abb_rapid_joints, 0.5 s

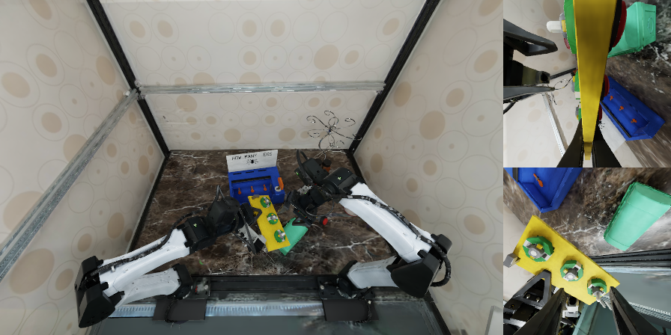R joints 37 78 82 -75 -25 68, 177 -79 253, -4 51 -86, -45 -77 -44, 60. L joints -55 59 45 -16 0 104, 199 21 239, 51 -71 -49, -7 53 -84, 8. Camera -135 40 883, 65 1 -76, 0 -100 -1
T_ROB_R: MoveAbsJ [37.5,77.6,81.8,-75.3,-25.0,68.3], vmax, fine, tool0;
T_ROB_R: g_MoveTo 60.2;
T_ROB_L: MoveAbsJ [-55.0,58.6,44.8,-15.6,0.0,104.1], vmax, fine, tool0;
T_ROB_L: g_MoveTo 7.8;

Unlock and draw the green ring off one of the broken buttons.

T_ROB_R: MoveAbsJ [40.1,76.3,79.3,-68.4,-24.8,71.7], vmax, fine, tool0;
T_ROB_R: g_MoveTo 60.5;
T_ROB_L: MoveAbsJ [-55.7,59.6,46.4,-16.7,1.2,108.7], vmax, fine, tool0;
T_ROB_L: g_MoveTo 0.0;
